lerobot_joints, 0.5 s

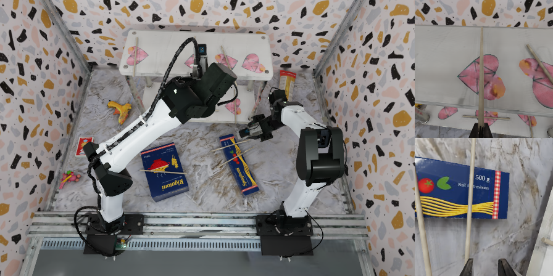R joints 4 106 69 -45 -32 -110, 347 -190 73, 9 54 -84, 88 35 32, 23. L joints -54 112 128 -61 -51 -35, 377 6 380, 89 9 -44, 9 -100 -2, 4. Camera -125 -13 946, 46 -1 -89, 0 -100 1
{"right_j1.pos": 3.6, "right_j2.pos": 105.8, "right_j3.pos": 68.7, "right_j4.pos": -44.8, "right_j5.pos": -32.5, "right_j6.pos": -110.1, "right_grip.pos": 25, "left_j1.pos": -54.1, "left_j2.pos": 111.8, "left_j3.pos": 128.3, "left_j4.pos": -61.3, "left_j5.pos": -51.3, "left_j6.pos": -35.5, "left_grip.pos": 4}

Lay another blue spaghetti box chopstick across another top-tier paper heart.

{"right_j1.pos": 2.8, "right_j2.pos": 105.9, "right_j3.pos": 68.4, "right_j4.pos": -47.2, "right_j5.pos": -35.6, "right_j6.pos": -111.0, "right_grip.pos": 26, "left_j1.pos": -54.1, "left_j2.pos": 111.1, "left_j3.pos": 126.2, "left_j4.pos": -58.9, "left_j5.pos": -51.7, "left_j6.pos": -35.6, "left_grip.pos": 0}
